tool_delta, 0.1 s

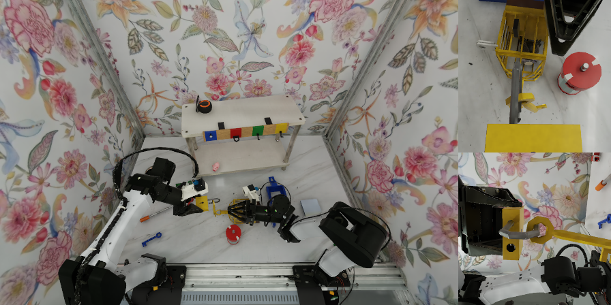R -2 706 301, -99 -1 10, -1 100 -3, 27. L -117 671 313, 70 71 7, 15 -6 -99, 54. Camera 878, -1 77 64, 100 1 0

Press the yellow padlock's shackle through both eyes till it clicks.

R500503498497500499501 L502497501501500501459
